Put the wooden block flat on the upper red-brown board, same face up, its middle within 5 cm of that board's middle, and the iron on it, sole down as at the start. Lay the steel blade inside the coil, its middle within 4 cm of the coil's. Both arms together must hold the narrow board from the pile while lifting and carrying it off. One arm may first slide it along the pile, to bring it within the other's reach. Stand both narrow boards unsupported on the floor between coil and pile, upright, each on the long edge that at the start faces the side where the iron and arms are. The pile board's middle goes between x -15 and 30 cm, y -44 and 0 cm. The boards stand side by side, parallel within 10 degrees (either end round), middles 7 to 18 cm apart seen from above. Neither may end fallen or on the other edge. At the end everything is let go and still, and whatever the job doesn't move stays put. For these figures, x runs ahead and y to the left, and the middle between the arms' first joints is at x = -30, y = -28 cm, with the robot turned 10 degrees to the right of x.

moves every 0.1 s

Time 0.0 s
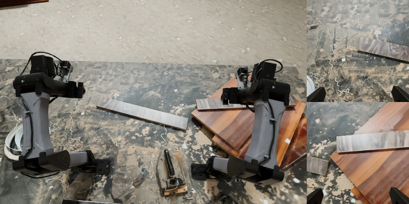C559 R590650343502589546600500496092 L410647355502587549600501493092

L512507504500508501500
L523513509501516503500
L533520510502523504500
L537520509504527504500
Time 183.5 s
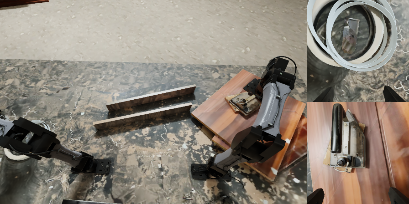C559 R627661351538589524553500415090 L338688314488599510570501572069

L502489502504498501500
L502489502504498501500
L501488502503498502500
L501488502503498502500
L501489501503498502500
L501488501503498502500
L501489501503498502500
L501488502503498502500
L501488502503498502500
L501488501503498502500
L501488501503498502500
L501488501503498502500
L501488501503498502500
L501488502503498502500
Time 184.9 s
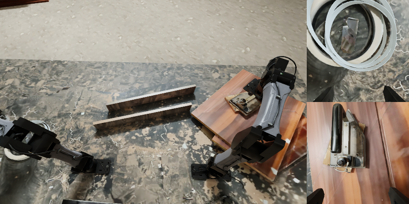C559 R627661351538589524553500415090 L338688314488599511570500572069

L501488502503498502500
L501488501503498502500
L501489501502499502500
L500489500502499502500
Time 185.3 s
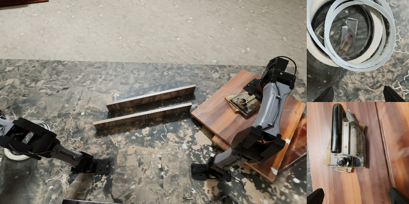C559 R627661351538589524553500415090 L338688314489599511569500572069

L500489500502499502500
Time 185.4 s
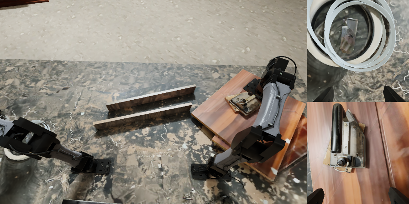C559 R627661351538589524553500415090 L338688314489599511569500572069

done
